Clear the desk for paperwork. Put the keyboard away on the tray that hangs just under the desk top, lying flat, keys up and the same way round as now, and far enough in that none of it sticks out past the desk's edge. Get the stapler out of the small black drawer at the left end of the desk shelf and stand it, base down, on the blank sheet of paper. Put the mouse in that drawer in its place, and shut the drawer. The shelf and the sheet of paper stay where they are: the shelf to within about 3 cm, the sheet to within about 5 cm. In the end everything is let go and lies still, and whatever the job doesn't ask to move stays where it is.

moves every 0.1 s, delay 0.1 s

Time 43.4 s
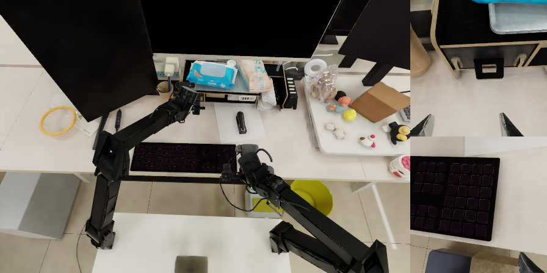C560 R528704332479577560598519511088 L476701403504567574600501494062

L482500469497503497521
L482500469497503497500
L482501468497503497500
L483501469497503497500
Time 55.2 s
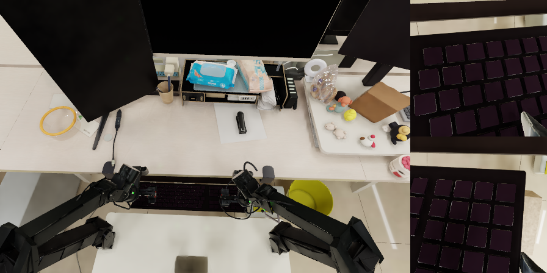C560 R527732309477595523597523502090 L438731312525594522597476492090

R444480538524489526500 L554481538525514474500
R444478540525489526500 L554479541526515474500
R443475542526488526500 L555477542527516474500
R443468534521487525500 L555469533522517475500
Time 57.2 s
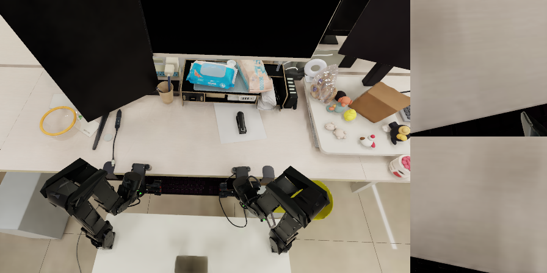C560 R528746330478575562597519512090 L439745333526575561597481482090

R441467507507481522500 L557467507509523479500
R442467507507481522500 L557468507509523479500
R442467507507482522500 L557468507509523479500
R442467507507482522500 L557467508509523478500
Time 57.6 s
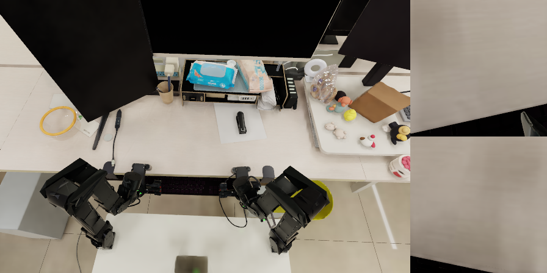C560 R528746330478575562597519512090 L439745333526575561597481482090

R455476505505486517500 L544476505507518484500
R468484503504490512500 L532484502505513489500
R471485504504491511500 L529486502505512490500
R483491503503495506500 L517491501503507494500
R497497501502499500500 L504497500502502499500
R499498502502500500500 L502498500502502500500
R504494501 L498494501502502499500
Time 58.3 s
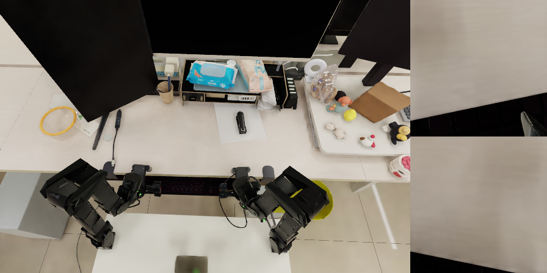C560 R528746330478575562597518513090 L438746331525576560597482482090

R509490501501501501500 L494488503502502499500
R506490494496503501500 L497489495497500498500
R500493487492505501500 L504491489493499498500
R499497489493504500500 L506494490494499498500
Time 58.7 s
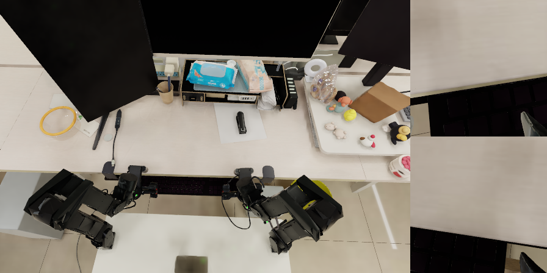C560 R530744326478578558597520510090 L435744328523579557597482485090

R500497492495504500500 L505495493495498498500
R498495494496504501500 L505494495496498497500
R497495496496504501500 L506493497497498497500
R497495497497503501500 L506493499498499498500
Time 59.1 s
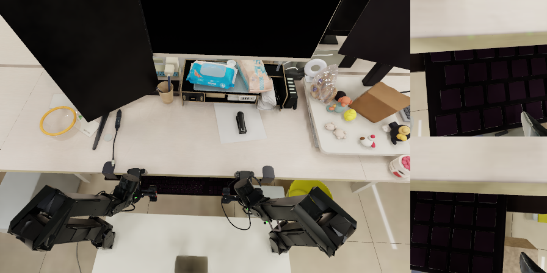C560 R531745320480584550598520504090 L435745322522585548598480491090

R497495498498502501500 L507493501500500498500
R496497501 L507496504501500498500
R495500503501502501500 L508498506502501497500
R494501505 L508498507503501497500
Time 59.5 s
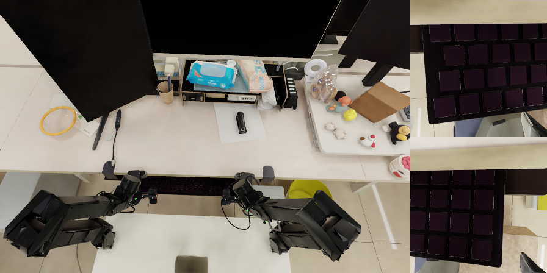C560 R531746317481587545598520501090 L435745319520588542598480494090

R494498507503501502500 L509495510505501497500
R495495509504501502500 L509493511505501497500
R496494509504501502500 L508492511506501497500
R496494508504501502500 L508492511506501497500
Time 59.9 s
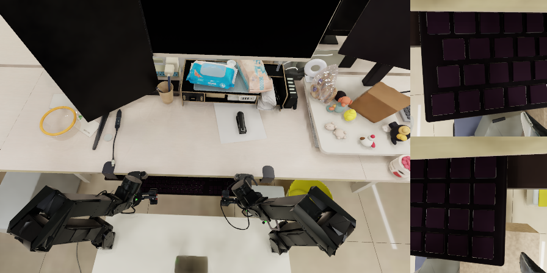C560 R530747317481588544598521500090 L435747318520589541598480495090

R496494508504500501500 L508492512505501497500
R496494508504500501500 L508492512505502497500
R497495507503501501500 L506494508504502498500
R498497505 L504497504502501499500
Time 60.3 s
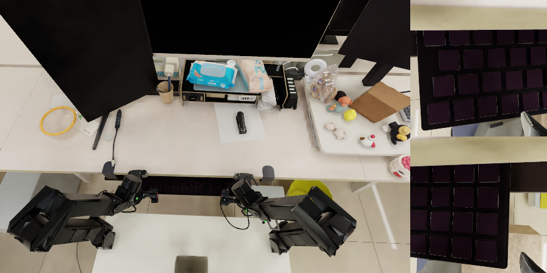C560 R530746318481587545598522500090 L436745320521587544598479494090

R499498503 L502498502
R500499502 L501499501
hold
hold
